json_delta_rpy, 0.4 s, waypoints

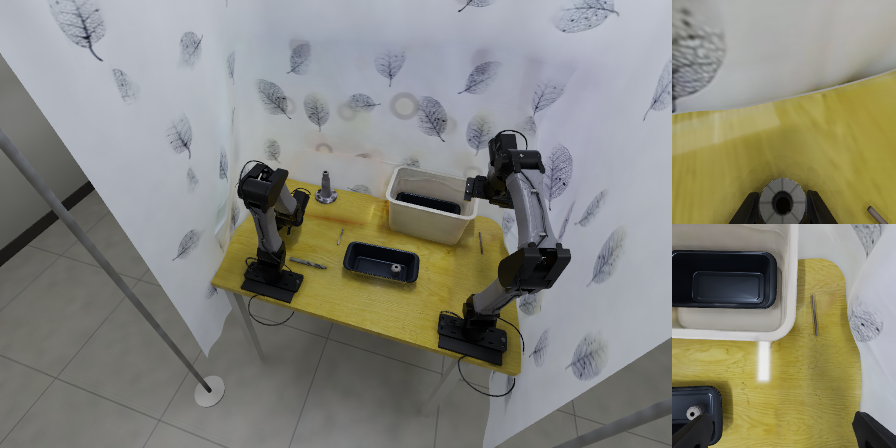R 269 -272 309, 45 0 -89, 2 -100 1, 92. L 237 464 23, 27 80 -54, 95 -31 0, 32. Camera -570 -74 998, 65 21 -73, 31 -95 0

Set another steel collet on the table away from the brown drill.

{"right": {"position": {"x": -0.1, "y": -0.1, "z": 0.2}}, "left": {"position": {"x": -2.1, "y": -4.0, "z": 5.3}, "rotation": {"roll": -0.6, "pitch": 1.5, "yaw": -0.4}, "grip": 0.00}}
